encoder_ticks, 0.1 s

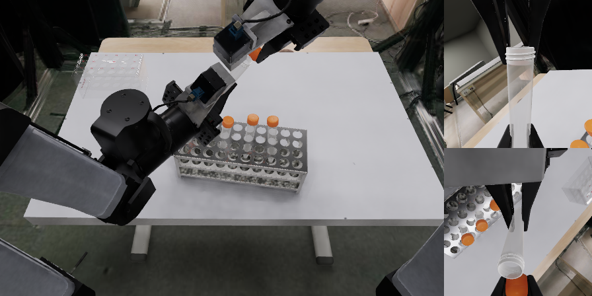R joints 25 99 107 -78 -11 -109, 328 -38 263, 23 32 -92, 65 65 39, 20. L joints -28 89 18 75 15 26, 323 7 200, 73 -68 7, -58 -67 -46, 14. Camera -56 14 549, 59 0 -81, 0 -100 0
2336,3172,3268,1160,1923,811,20,1727,3059,2251,2904,2214,2346,14

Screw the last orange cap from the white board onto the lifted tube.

2337,3125,3255,1155,1908,774,9,1715,3079,2273,2905,2203,2350,0
